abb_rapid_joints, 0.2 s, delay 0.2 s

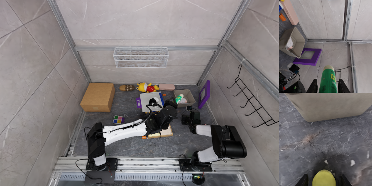R joints -3 87 22 21 1 0, 342 -323 28, 72 -4 -70, -6 -100 0, 45. L joints -70 99 85 0 -43 -96, 281 -135 342, 88 -43 -18, 13 -14 98, 29. Camera -122 54 892, 65 1 -76, 1 -100 0
T_ROB_R: MoveAbsJ [-2.8,87.0,22.1,21.2,0.7,0.2], vmax, fine, tool0;
T_ROB_R: g_MoveTo 45.2;
T_ROB_L: MoveAbsJ [-70.2,99.5,85.2,0.1,-43.0,-96.0], vmax, fine, tool0;
T_ROB_L: g_MoveTo 29.1;

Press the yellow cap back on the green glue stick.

T_ROB_R: MoveAbsJ [-2.8,88.5,22.8,21.2,0.7,0.2], vmax, fine, tool0;
T_ROB_R: g_MoveTo 1.6;
T_ROB_L: g_MoveTo 0.0;
